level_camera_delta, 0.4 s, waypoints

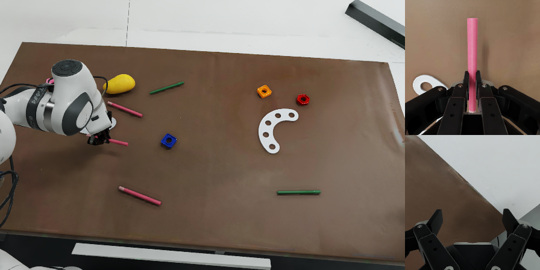R 765 772 269, -1 100 0, 64 0 -76, 87. L -317 870 465, 0 100 -2, -24 -3 -97, 11. Camera 929, 1 87 48, 100 -1 0

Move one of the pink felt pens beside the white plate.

R500500500500500500501 L441511500503508500489
